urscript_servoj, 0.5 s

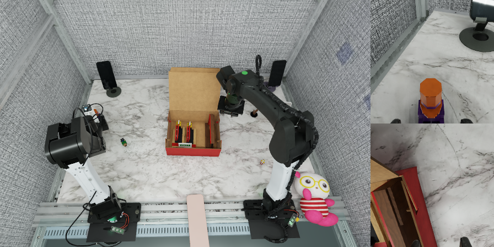R joints 23 108 99 -73 4 39, 365 -166 147, 16 -2 -99, -28 -96 -2, 30. L joints 20 111 35 56 2 1, 432 456 52, 89 29 -35, 31 -95 0, 48. Camera -144 30 856, 55 -1 -84, -2 -100 0
servoj([0.3975, 1.8892, 1.7353, -1.2658, 0.0747, 0.6725]) # right
rq_move(178) # right
servoj([0.3463, 1.9406, 0.6053, 0.9708, 0.0289, 0.0140]) # left
rq_move(131) # left

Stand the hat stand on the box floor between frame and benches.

servoj([0.1932, 2.0331, 1.8953, -1.3619, 0.0075, 0.7272]) # right
rq_move(176) # right
rq_move(129) # left
